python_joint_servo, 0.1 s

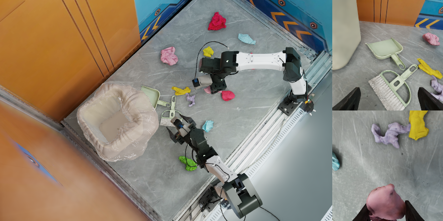R joints 35 121 105 -69 -12 -18, 333 -28 89, -3 21 -98, 81 -57 -15, 46. L joints -18 74 20 31 -10 -13, 349 220 104, 91 -12 -40, -7 -99 13, 82. Camera 190 471 1410, 17 -20 -97, -74 -67 1
right.servo_j([0.608, 2.113, 1.837, -1.198, -0.201, -0.317])
right.gripper.move(0.046)
left.servo_j([-0.321, 1.296, 0.342, 0.539, -0.168, -0.223])
left.gripper.move(0.082)

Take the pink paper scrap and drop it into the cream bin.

right.servo_j([0.577, 2.012, 1.735, -1.088, -0.287, -0.073])
right.gripper.move(0.041)
left.servo_j([-0.385, 1.245, 0.343, 0.520, -0.127, -0.329])
left.gripper.move(0.078)
